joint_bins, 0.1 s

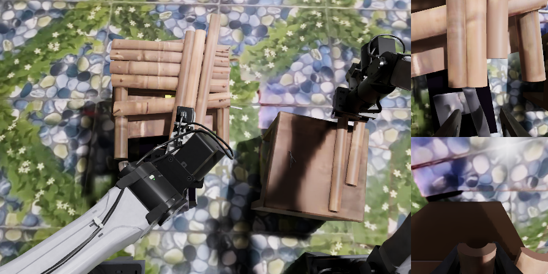R joints -8 129 81 -42 1 5, 386 -333 205, -2 0 -100, -24 -97 1, 36. L joints -47 83 47 -31 -16 -35, 251 89 336, 46 -6 -89, -16 -99 -1, 47. Camera 120 51 943, 28 -2 -96, -2 -100 1

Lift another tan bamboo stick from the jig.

128 123 131 120 128 128 111 129 131 128 132 129 129 132
